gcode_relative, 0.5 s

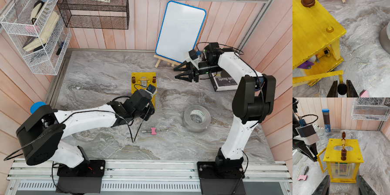R 372 -107 233, -5 97 -25, 100 6 3, 37. L 261 18 124, 59 -42 -69, -58 -82 0, 13. Camera -151 41 839, 54 -2 -84, 1 -100 2

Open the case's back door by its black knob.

T1 G91 G1 X0.0 Y0.0 Z0.0 A0.0 B0.0 C0.0 S37.3
T2 G91 G1 X-22.8 Y18.5 Z-0.9 A0.5 B-0.1 C-18.7 S0.0
